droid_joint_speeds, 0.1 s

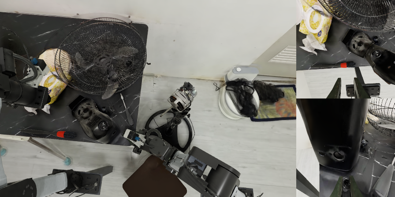R joints 61 126 40 71 -9 -3, 208 128 41, 32 91 -25, 94 -33 1, 12. L joints 17 89 96 -88 4 22, 281 387 241, 17 -1 -99, -8 -100 0, 22. Camera 134 23 820, 30 3 -95, 9 -100 0

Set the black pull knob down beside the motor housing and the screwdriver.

[0.00, 0.04, 0.01, 0.01, 0.01, 0.00, 0.92, 0.00, 0.00, 0.00, 0.00, 0.00, 0.00, 0.76]
